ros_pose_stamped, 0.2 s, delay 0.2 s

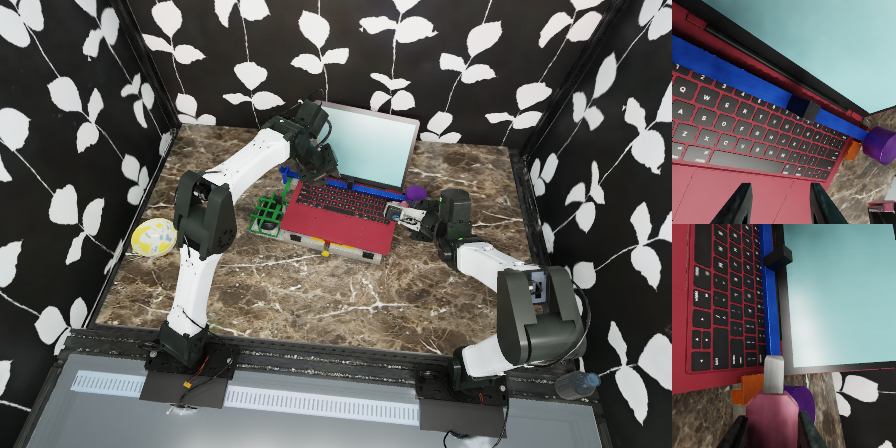R 390 -176 125, 74 44 -51, 64 -21 74, 29. L 458 31 145, 26 -43 -86, 29 -82 50, 35. Camera -175 -28 909, 54 4 -84, 9 -100 2
right_pose: {position: {x: 0.3900, y: -0.1760, z: 0.1250}, orientation: {x: 0.615, y: 0.616, z: 0.477, w: 0.123}}
right_gripper: {position: 0.0294}
left_pose: {position: {x: 0.4579, y: 0.0312, z: 0.1451}, orientation: {x: 0.949, y: 0.175, z: 0.093, w: 0.244}}
left_gripper: {position: 0.0346}

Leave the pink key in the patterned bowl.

right_pose: {position: {x: 0.3911, y: -0.1146, z: 0.1376}, orientation: {x: 0.672, y: 0.575, z: 0.461, w: 0.071}}
right_gripper: {position: 0.0000}
left_pose: {position: {x: 0.4327, y: 0.0330, z: 0.1698}, orientation: {x: 0.920, y: 0.246, z: -0.005, w: 0.304}}
left_gripper: {position: 0.0335}
